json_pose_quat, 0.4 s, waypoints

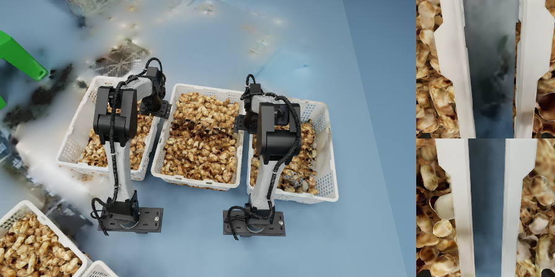R 364 -210 200, 10 -2 -99, -13 -99 1, 80. L 438 176 197, 16 1 -99, -15 -99 -3, 79. Camera -162 -36 1075, 49 -1 -87, 3 -100 2
{"right": {"position": [0.364, -0.210, 0.200], "rotation": [0.008, 0.997, -0.063, 0.051], "gripper": 0.080}, "left": {"position": [0.438, 0.176, 0.197], "rotation": [0.010, -0.994, 0.075, -0.078], "gripper": 0.079}}

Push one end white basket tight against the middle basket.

{"right": {"position": [0.359, -0.209, 0.200], "rotation": [0.005, 0.997, -0.064, 0.041]}, "left": {"position": [0.415, 0.171, 0.196], "rotation": [-0.001, -0.997, 0.063, -0.034], "gripper": 0.080}}
